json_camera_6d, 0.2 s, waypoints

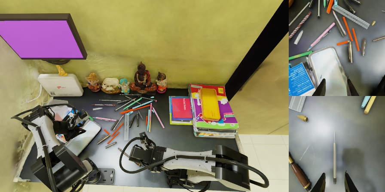R 16 295 832, -12 16 98, 93 -32 17, 27. L -308 161 801, 46 21 86, 56 69 -46, 31. Camera 906, -2 -53 -84
{"right": {"position": [0.016, 0.295, 0.832], "rotation": [-0.337, -0.935, 0.114, 0.933, -0.316, 0.172], "gripper": 0.027}, "left": {"position": [-0.308, 0.161, 0.801], "rotation": [0.690, -0.695, -0.201, 0.557, 0.688, -0.465], "gripper": 0.031}}

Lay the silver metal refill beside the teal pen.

{"right": {"position": [0.015, 0.295, 0.838], "rotation": [-0.339, -0.933, 0.118, 0.932, -0.317, 0.173], "gripper": 0.028}, "left": {"position": [-0.308, 0.161, 0.801], "rotation": [0.690, -0.695, -0.201, 0.557, 0.688, -0.465], "gripper": 0.031}}
